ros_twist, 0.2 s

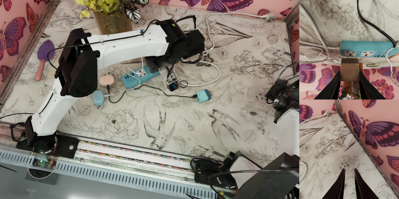R 281 -450 121, 67 -35 -65, -46 -89 0, 24. L 344 -9 91, 44 32 -84, -63 78 -3, 40. Camera -102 -69 700, 43 7 -90, 17 -98 0

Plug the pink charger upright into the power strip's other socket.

right_twist: {linear: {x: 0.000, y: 0.000, z: 0.000}, angular: {x: 0.00, y: 0.00, z: 0.00}}
right_gripper: {position: 0.025}
left_twist: {linear: {x: 0.001, y: -0.002, z: -0.001}, angular: {x: 0.00, y: 0.00, z: 0.00}}
left_gripper: {position: 0.000}
